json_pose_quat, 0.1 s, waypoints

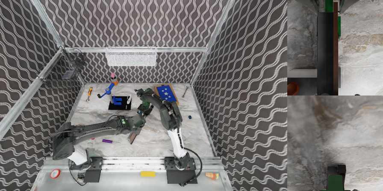R 325 -66 61, -21 12 -97, -46 -89 -1, 34. L 213 -20 127, 42 -22 -88, -45 -89 1, 33. Camera -105 -61 883, 62 0 -79, 0 -100 1
{"right": {"position": [0.325, -0.066, 0.061], "rotation": [0.034, -0.965, 0.233, 0.117], "gripper": 0.034}, "left": {"position": [0.213, -0.020, 0.127], "rotation": [0.061, 0.943, -0.225, 0.239], "gripper": 0.033}}

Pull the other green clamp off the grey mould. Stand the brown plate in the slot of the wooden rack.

{"right": {"position": [0.326, -0.066, 0.056], "rotation": [0.033, -0.965, 0.232, 0.117]}, "left": {"position": [0.213, -0.016, 0.121], "rotation": [0.057, 0.943, -0.229, 0.233], "gripper": 0.034}}
